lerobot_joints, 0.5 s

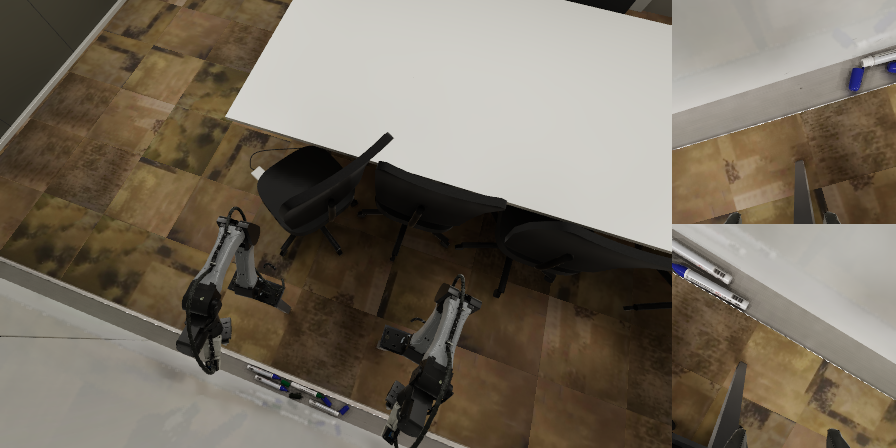R joints 7 59 71 -78 -1 -25, 208 -284 246, 39 6 -92, 49 -86 15, 39. L joints -9 52 61 -72 0 8, 200 277 224, 46 -8 -88, -28 -96 -6, 39. Camera 92 55 1305, -33 -12 -94, -34 94 0
{"right_j1.pos": 6.7, "right_j2.pos": 59.2, "right_j3.pos": 71.3, "right_j4.pos": -78.4, "right_j5.pos": -0.8, "right_j6.pos": -24.7, "right_grip.pos": 42, "left_j1.pos": -9.1, "left_j2.pos": 51.8, "left_j3.pos": 61.4, "left_j4.pos": -71.5, "left_j5.pos": 0.4, "left_j6.pos": 8.1, "left_grip.pos": 42}

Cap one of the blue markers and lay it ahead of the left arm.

{"right_j1.pos": 33.5, "right_j2.pos": 66.3, "right_j3.pos": 53.5, "right_j4.pos": -54.8, "right_j5.pos": 13.2, "right_j6.pos": -38.9, "right_grip.pos": 41, "left_j1.pos": -36.1, "left_j2.pos": 52.0, "left_j3.pos": 35.6, "left_j4.pos": -35.5, "left_j5.pos": -17.0, "left_j6.pos": -4.2, "left_grip.pos": 41}
